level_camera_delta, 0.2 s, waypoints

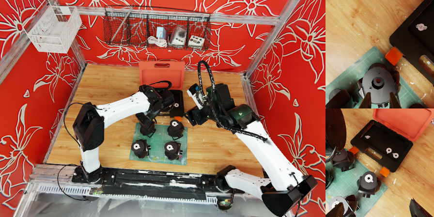R 145 626 391, -41 74 54, 79 0 61, 78. L -72 761 427, -25 93 27, 72 -1 69, 22. Camera 897, 2 84 54, 100 -2 0

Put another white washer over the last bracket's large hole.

R500500500500500500499 L541493547501534502501
